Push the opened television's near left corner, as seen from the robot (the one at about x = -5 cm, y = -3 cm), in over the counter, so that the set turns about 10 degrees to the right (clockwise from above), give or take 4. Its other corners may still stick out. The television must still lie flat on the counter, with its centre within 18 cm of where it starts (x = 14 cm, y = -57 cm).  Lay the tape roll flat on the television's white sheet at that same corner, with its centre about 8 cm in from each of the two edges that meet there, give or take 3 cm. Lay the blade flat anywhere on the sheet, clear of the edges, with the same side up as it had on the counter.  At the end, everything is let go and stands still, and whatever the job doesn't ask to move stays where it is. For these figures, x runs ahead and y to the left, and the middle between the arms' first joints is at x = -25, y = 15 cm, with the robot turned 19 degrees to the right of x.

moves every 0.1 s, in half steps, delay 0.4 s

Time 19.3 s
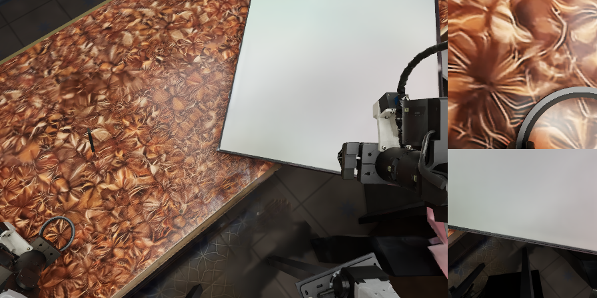C571 R572631288500591541600500499093 L389688246463585536571501570008

L512512495494500495493
L512512495496500495493
L512512495496500495493
L511512492494500495493
L510512494494500495493
L510480494496500495493
L510448494496500495493
L517408498496502495493
L519370503
L541360530503512504493
L571374550503522504493
L607410562500530500493
L620430564496530498493
L615436564500528500493
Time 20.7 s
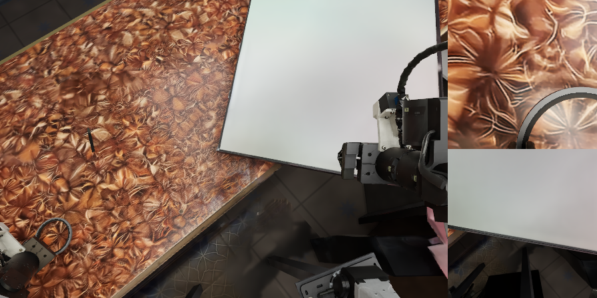C571 R572631288500591541600500499093 L391682245467588533571500570008

L609432568503526504493
L607434571506526505493
L606440573508528506493
L608448574508528506493
L607456576508528506493
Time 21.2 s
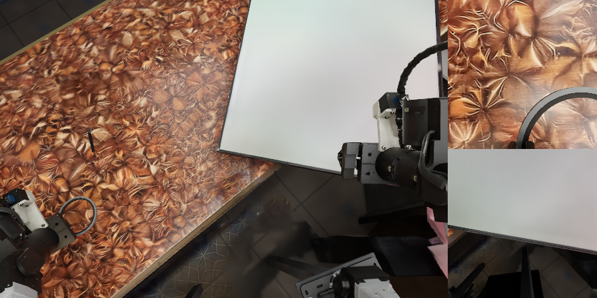C571 R572631288500591541600500499093 L410667258476589539585499553008

L605466579506528505493
L607474580507528504493
L607476580507528504493
L609474581507528504493
L609470586510530503493
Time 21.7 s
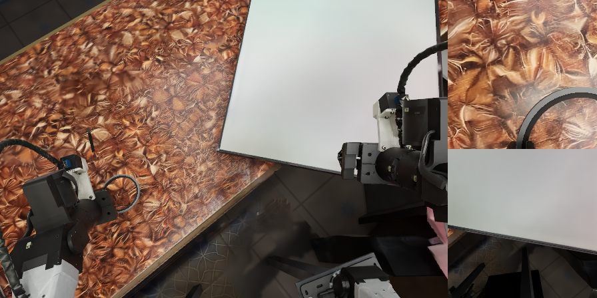C571 R572631288500591541600500499093 L437661274488589545596499528008

L609470586510530503493
L611472582508532502493
L613472581508532502493
L616472580508534502493
L620474578506536501493
